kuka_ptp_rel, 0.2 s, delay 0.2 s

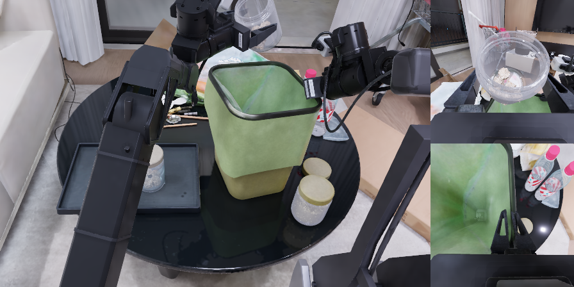R joints 28 130 -121 26 -12 6, 528 -70 280, 70 22 -68, 30 -95 0, 7. L joints -15 133 -103 -47 -37 -8, 578 76 423, 61 -78 13, -79 -62 0, 86. Camera -130 191 719, 73 -5 -68, -1 -100 6

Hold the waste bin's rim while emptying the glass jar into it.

R: GRIP(0.0)
L: PTP_REL {A1 -0.06, A2 -0.08, A3 -0.07, A4 0.39, A5 0.30, A6 21.99}
L: GRIP(63.1)
